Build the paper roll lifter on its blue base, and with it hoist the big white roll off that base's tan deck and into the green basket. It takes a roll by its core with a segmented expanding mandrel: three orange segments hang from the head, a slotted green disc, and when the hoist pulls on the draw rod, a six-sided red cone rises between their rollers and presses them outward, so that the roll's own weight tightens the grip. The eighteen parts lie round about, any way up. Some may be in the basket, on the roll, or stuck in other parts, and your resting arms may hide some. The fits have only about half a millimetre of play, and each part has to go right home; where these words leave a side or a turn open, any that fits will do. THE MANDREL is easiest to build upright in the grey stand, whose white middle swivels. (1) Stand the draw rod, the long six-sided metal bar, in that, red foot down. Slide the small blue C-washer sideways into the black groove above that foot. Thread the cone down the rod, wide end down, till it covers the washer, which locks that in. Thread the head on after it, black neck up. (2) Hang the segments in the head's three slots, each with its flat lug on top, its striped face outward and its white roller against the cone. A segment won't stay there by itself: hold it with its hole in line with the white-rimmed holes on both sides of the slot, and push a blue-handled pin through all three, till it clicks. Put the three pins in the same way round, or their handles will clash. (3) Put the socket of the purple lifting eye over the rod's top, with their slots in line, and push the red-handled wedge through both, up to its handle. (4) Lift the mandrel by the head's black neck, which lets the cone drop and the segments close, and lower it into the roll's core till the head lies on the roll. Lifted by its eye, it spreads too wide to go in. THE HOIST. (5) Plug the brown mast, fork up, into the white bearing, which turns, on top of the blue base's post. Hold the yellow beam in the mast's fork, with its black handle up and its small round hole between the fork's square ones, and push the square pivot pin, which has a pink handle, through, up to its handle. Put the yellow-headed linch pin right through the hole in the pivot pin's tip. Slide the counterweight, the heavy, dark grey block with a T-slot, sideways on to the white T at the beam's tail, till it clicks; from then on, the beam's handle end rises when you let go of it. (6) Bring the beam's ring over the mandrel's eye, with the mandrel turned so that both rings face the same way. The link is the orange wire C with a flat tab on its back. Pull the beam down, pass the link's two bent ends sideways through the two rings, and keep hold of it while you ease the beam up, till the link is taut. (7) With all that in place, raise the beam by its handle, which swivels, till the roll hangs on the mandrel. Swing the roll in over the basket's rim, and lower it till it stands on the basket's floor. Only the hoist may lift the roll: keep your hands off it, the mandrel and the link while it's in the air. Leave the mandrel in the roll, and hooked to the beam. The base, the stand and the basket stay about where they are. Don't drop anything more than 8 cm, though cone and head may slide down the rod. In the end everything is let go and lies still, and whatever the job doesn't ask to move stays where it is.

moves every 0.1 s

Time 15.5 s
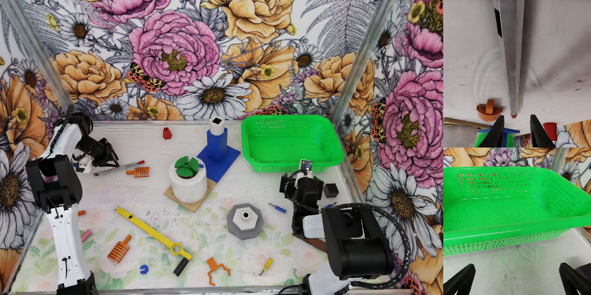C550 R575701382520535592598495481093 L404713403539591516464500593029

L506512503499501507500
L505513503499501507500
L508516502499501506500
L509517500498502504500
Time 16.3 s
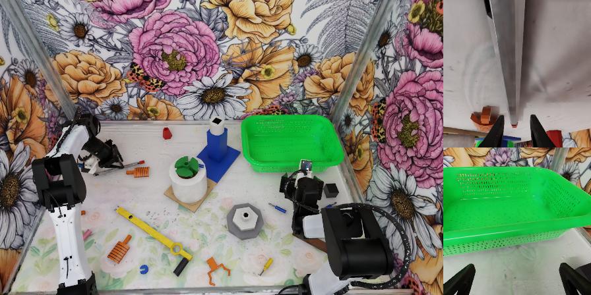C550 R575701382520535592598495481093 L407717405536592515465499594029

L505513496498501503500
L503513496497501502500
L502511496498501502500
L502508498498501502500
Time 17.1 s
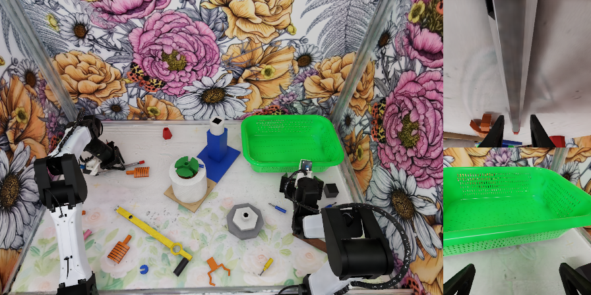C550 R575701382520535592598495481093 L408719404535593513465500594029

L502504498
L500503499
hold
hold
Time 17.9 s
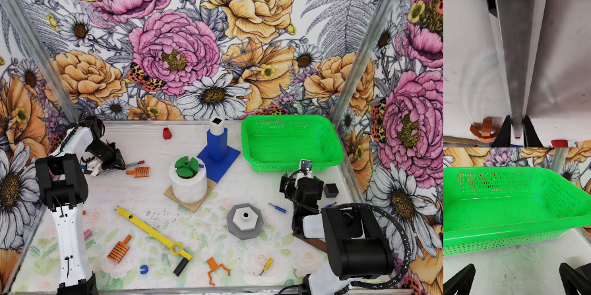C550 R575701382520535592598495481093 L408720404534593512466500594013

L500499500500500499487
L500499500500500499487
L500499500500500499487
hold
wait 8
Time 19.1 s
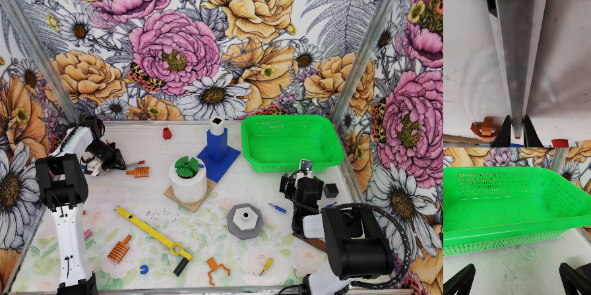C550 R575701382520535592598495481093 L408720403535593512466501594013

hold
hold
R499498502 L501490497499501500490
R499496504500499500500 L501480492497501500490
R499497503 L500475492
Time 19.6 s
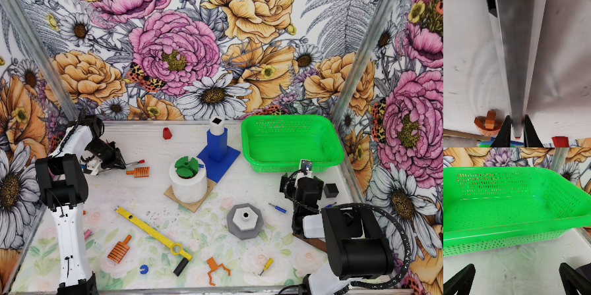C550 R575701382520535592598495481093 L409718403535593510466502594013

R500497503 L500475493
R499498502 L501476494499502501490
R499498502 L503475496501502501490
R500498502 L503472497502503502490
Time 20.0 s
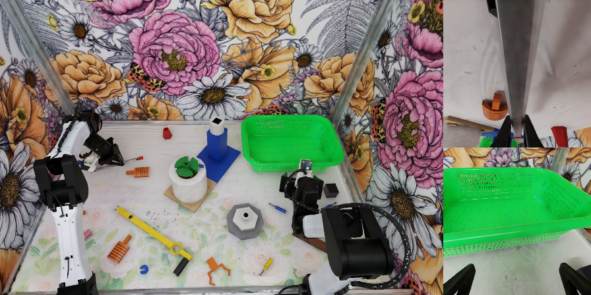C550 R575701382519535592598495481093 L409712402536593509466503594013

R500498502 L502470496503504502490
R500498502 L504463496505505503490
R500498501 L506458495506506504490
L509449492507508505490
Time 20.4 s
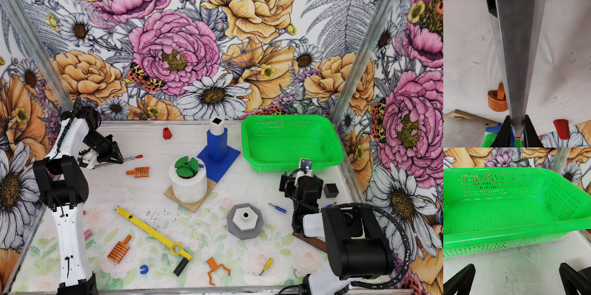C550 R575701383519536592598495482093 L410707402536593508470503595013

L510438491510509506490
L507443492510507506490
R500498500 L505441493513508507490
R500497500 L505442496515509508490
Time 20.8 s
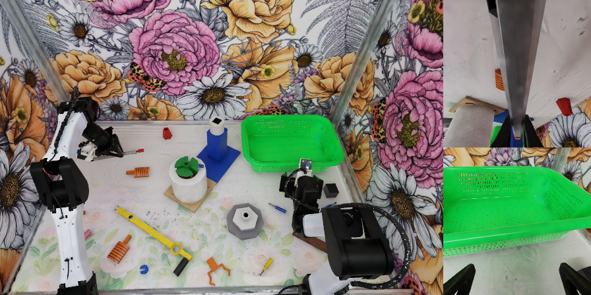C550 R575701383519536591598495482093 L413695400535593512477496597013

R500497500 L505443498516509509490
R500498500 L510440501520512510490
L515439502522514511490
L512448502520512510490
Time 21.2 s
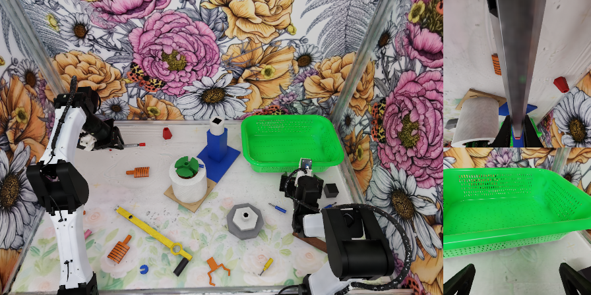C550 R575701383519535592598495482093 L418683400532593520488483598013

L517453500519514511490
L521458499519517512490
L526459499521520513490
L529459499522521513490
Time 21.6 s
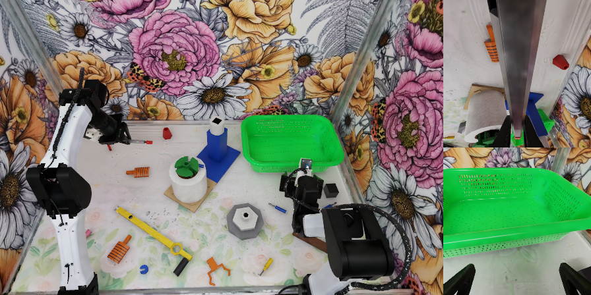C550 R575701383519535592598495482093 L427675399530592525507472596013

L528459500523521513490
L526459502524520513490
L526462502524520513490
L526463501525520513490
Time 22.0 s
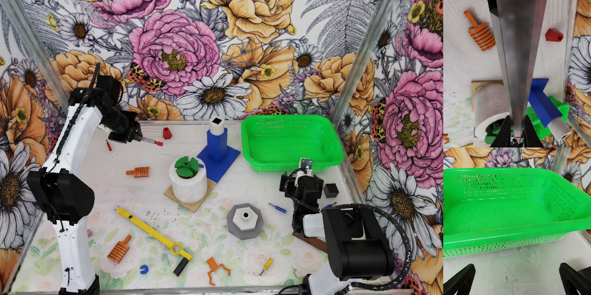C550 R575701383519535592598495482093 L438669397528591531530461587013

L527463501525520512490
L528461502526520512490
L528460502527520511490
L529461501528519511490
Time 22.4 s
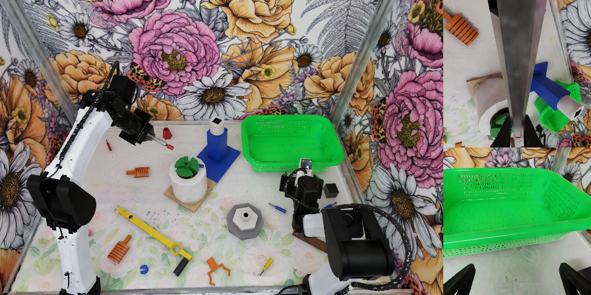C550 R575701383519535592598495482093 L448666395529589536549454574013

L528462499528519511490
L529460500529519510490
R497508497496497500500 L529459500529519510490
R494516494492495499500 L529459500529518509490
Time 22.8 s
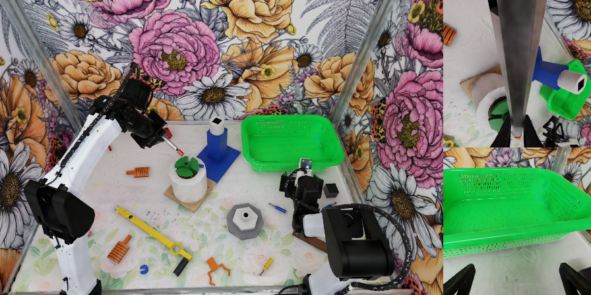C550 R574701383518536592598495483093 L461662390531585542569450551013

R493519490488492497500 L529459498530518509490
R493521486484490496500 L529460496530518508490
R493519482482487495500 L529458495531518507490
R492518479481485494500 L530456495532517506490
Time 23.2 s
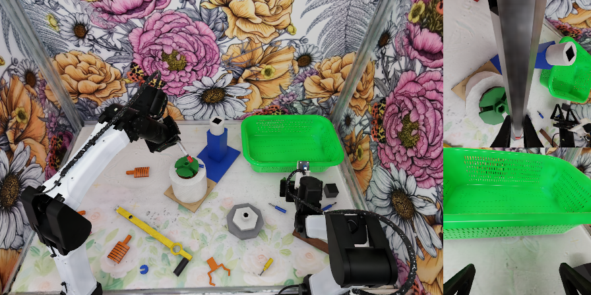C550 R574704380512545589599489492093 L472659385534581547582450527013

R490516476480482494500 L530456494532517506490
R488515474480479494500 L530455493533516505490
R487513471481478494500 L530455493533516504490
R485512468482476494500 L529454492533516503490
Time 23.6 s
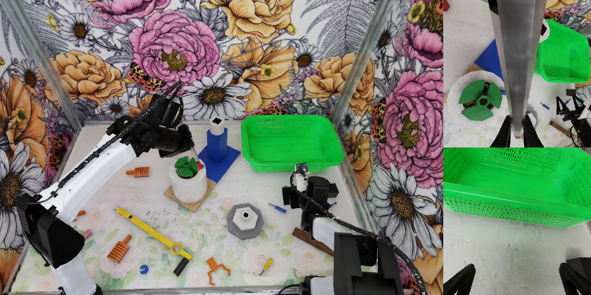C550 R573704373502556583598482510093 L483657378539576552589454500013

R483512465483475495500 L529453491534515502490
R482511465484475496500 L530453489535515501490
R480510465485474498500 L530453488535514500490
R478510464486474499500 L531451488535514499490
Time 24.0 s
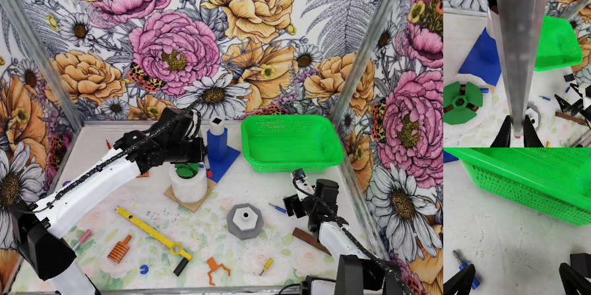C550 R571704365489564576592478532093 L494655370546569556589462474013

R476510463487473501500 L531451488536513497490
R473509461488473503500 L531451486536513496490
R471507461490472505500 L531451485537512494490
R469505461492471506500 L533448485538511491490
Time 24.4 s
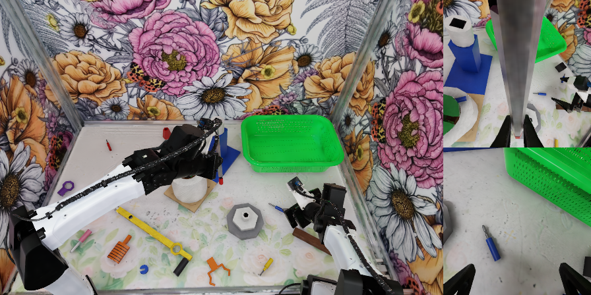C550 R566705357473568568582480553093 L505655362555560559582473450013

R474505470493478506500 L521448494532506490490
R473503472495478507500 L523447494532505487490
R473501473496478508500 L525447493533505484490
R477499476497481508500 L521450494530504484490
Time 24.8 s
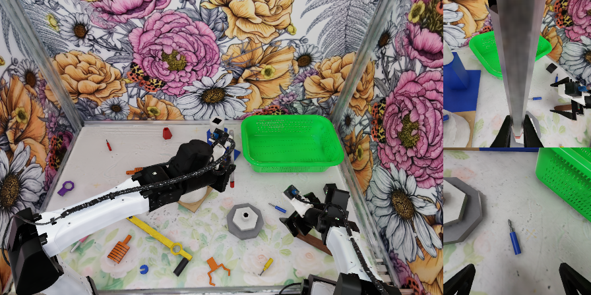C550 R562705352461569561572482567093 L513655358561550561576482438013

R477501475497483509500 L521461492525504486490
R476503474497483510500 L518469496522502487490
R475506472497483511500 L519482495520502489490
R477507474496485511500 L516484496517501490490
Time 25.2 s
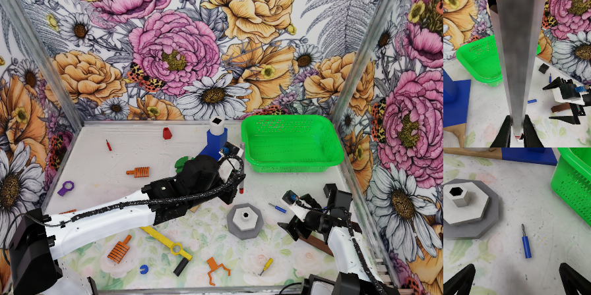C550 R559704349450565557562481576093 L520658353568542560570489429013

R479508475496486511500 L516491499516500491490
R480509476496487511500 L514497502515499491490
R480508477497486511500 L514505502514499492490
R481508479496489511500 L511496503512499491490
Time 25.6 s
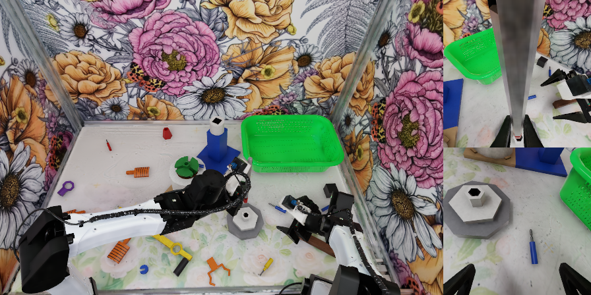C550 R556704346441561553553479582093 L524670350569542559566495425013

R483508480496490510500 L510494502512499491490
R485508481496491510500 L509493501513499490490
R486508482495492510500 L508489501512498489490
R487509482493493509500 L507494501511498490490
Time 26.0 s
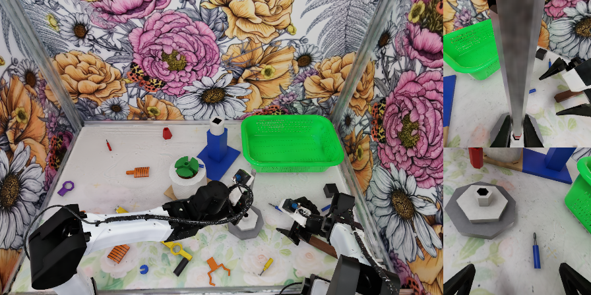C550 R555705346437558551548477585093 L526679348570542557564498423013

R487509482493495509500 L506491503510497490490
R488508483492496508500 L505487504510497489490
R488507483492497508500 L503486504509497490490
R488507483491497508500 L502484505508497491490
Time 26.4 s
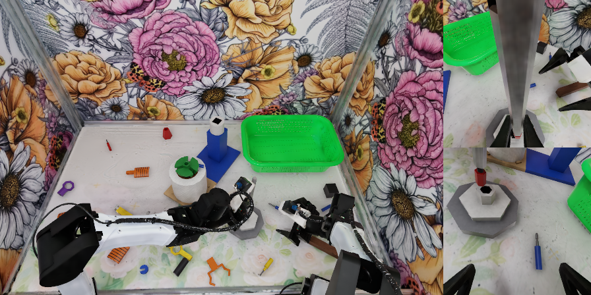C550 R555706345436558550546476586093 L527685347570543557563499423013

R488506483491498509500 L501482505508497491490
R488506484491498509500 L501481505508497491490
R488506484491498509500 L501482505508497492490
R489505485492499508500 L501483505508497492490
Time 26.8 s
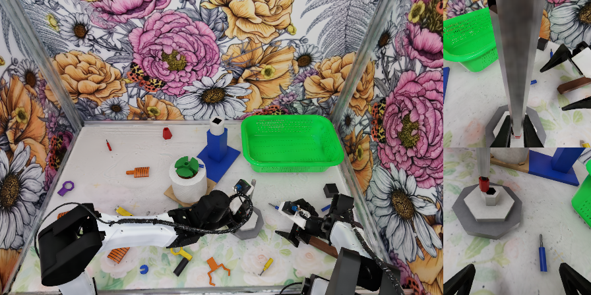C550 R554707344433557548545480587093 L526688346570544556563499423013

R492504487493499506500 L502483505508497492490
R495502492495500504500 L501484505507497492490
R497500496497500502500 L501484505507497493490
L501484505507497493490
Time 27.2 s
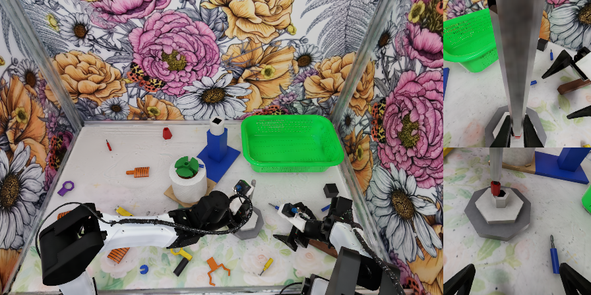C550 R552708341431557545545486588093 L526688346570543557563499423013

L501484504507497493490
L500484504507497493490
L500483504506497494490
L500484504506497494490
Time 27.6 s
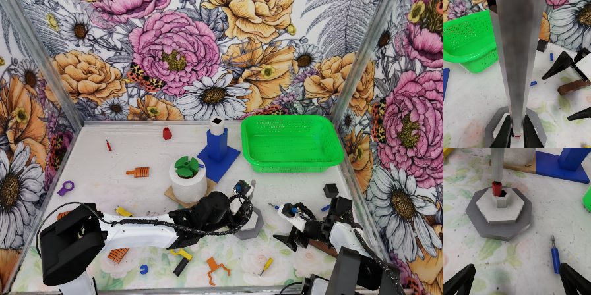C550 R552708341430557544545487588093 L526688346570542557563499423013

L500484504506497494490
L500484504505497494490
L501484504504498495490
L502484504503499495490
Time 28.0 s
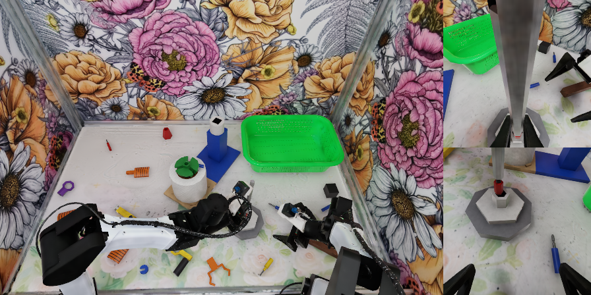C550 R552708341430557544546487588093 L526687347569540560565501424013

L503485502503500495490
L503487501502500496490
L502490501501500497490
L501493500
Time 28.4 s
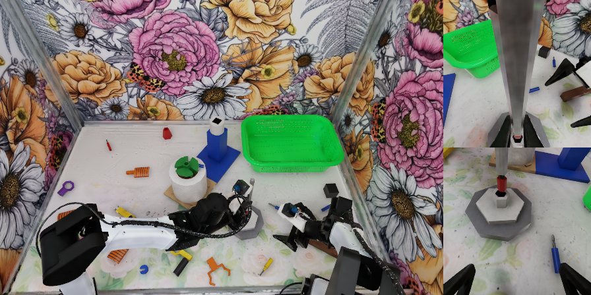C550 R552708341430557544546488588093 L526686348570537561566501424013

L501494500
L501494500
L501494500
L501494500
L501495500
L501496500
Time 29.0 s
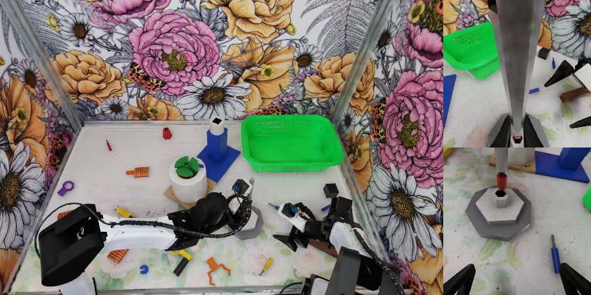C550 R552708341431557544546487588093 L526685348570536561566501425013

L501498500
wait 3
L500499500
L499500499499500501490
L498499499
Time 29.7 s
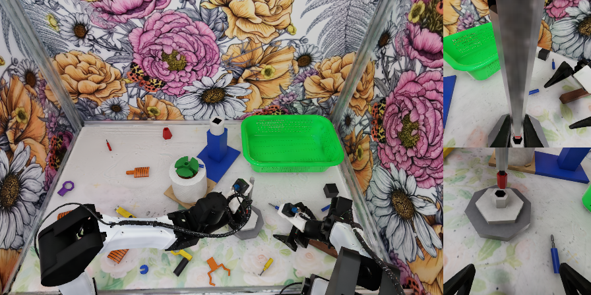C550 R552708341431557545546487588093 L526684348570536561566501425013

L497499498
L497501498
L497504498
L498506498
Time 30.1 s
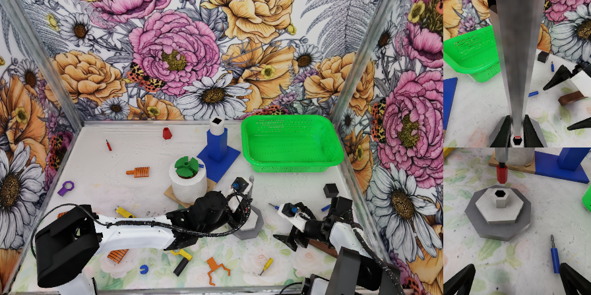C550 R552708341431557545546487588093 L526682348571535562566500425013

L498507498
L499506499499500501490
L499504499
L499505499
L499508499
L499511499
L498513499
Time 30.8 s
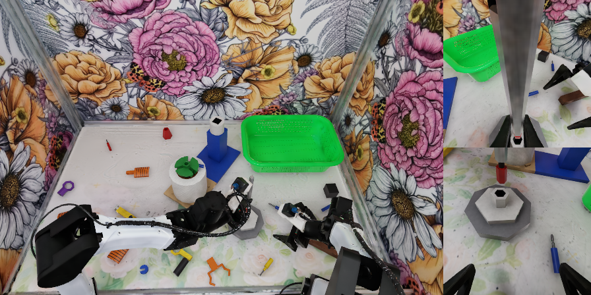C550 R552708341431557545546487588093 L526682348571535562566500425013

L498514499
L498515499
L498516499
L497517498498500503490
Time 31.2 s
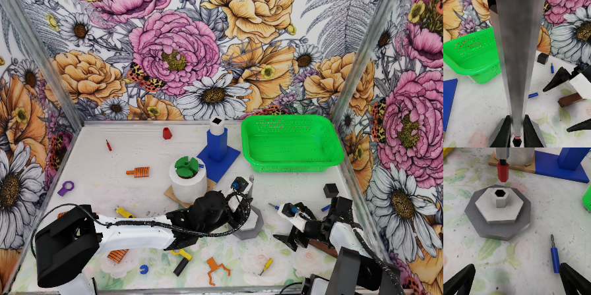C550 R552708341431557545546487588093 L526681348571533562566500425013

L497518498498500503490
L497518498498500503490
L497517499498500503490
L499513499
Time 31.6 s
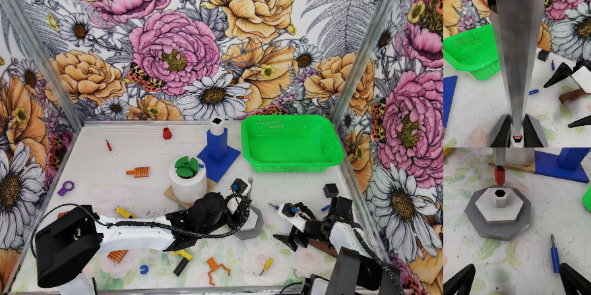C550 R552708341431557545546487588093 L526683347571535561566500425013

L500509500
L500507501
L500505500
L500502500
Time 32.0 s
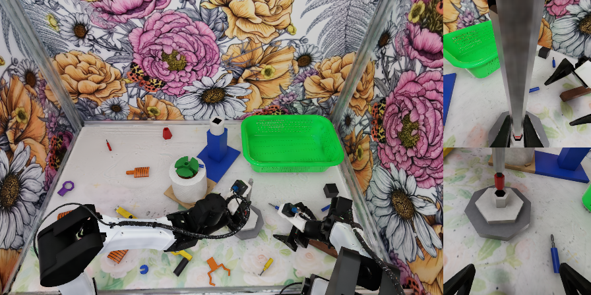C550 R552708341431557545546487588093 L526685347570536561566500425013

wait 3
L500500500
L501500500
L501501500
L501503500
L501504499
L500505499
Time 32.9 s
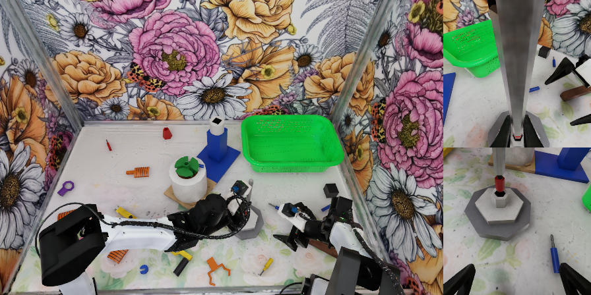C550 R552708341431557545546487588093 L526686347570537561566500425013

L500503499
L500502499
hold
hold
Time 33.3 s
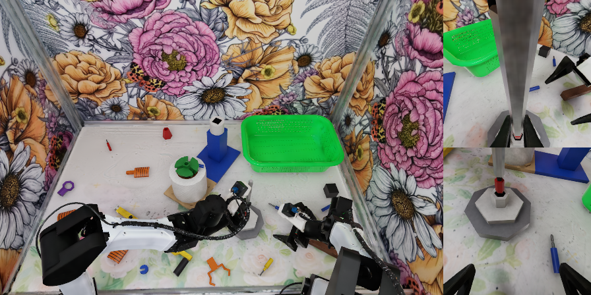C550 R552708341431557545546487588093 L526687347570537561566500425013

hold
hold
L501501498
L501500498
L501501498
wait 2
